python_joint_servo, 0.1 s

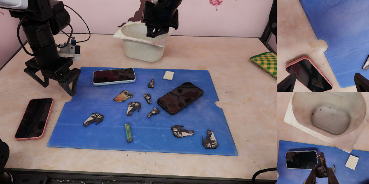R joints 33 119 110 -50 0 31, 438 -23 162, 43 28 -86, 9 -96 -26, 17. L joints -11 92 64 -62 0 10, 264 248 73, -2 1 -100, -38 -93 0, 92. Camera -154 -1 445, 74 3 -68, 4 -100 0
right.servo_j([0.569, 2.075, 1.912, -0.871, 0.000, 0.544])
right.gripper.move(0.017)
left.servo_j([-0.198, 1.607, 1.111, -1.088, 0.008, 0.178])
left.gripper.move(0.092)

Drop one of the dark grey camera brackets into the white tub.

right.servo_j([0.525, 2.216, 2.065, -0.762, 0.012, 0.441])
right.gripper.move(0.000)
left.servo_j([-0.246, 1.677, 1.208, -1.106, 0.012, 0.304])
